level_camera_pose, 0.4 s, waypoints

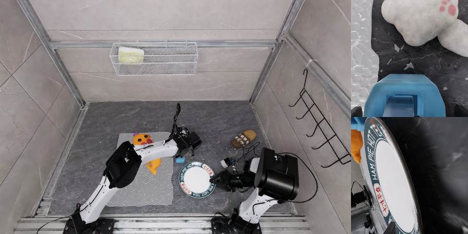R 181 859 315, -84 53 13, 52 85 -11, 28. L 20 858 487, -5 87 49, 100 1 10, 89. Camera 881, 0 76 65, 100 0 0
R545715329416553513552585489028 L505714372495587549600501510089

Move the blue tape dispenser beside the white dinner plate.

R545714329416553514552585490028 L505715372495587549600501509088
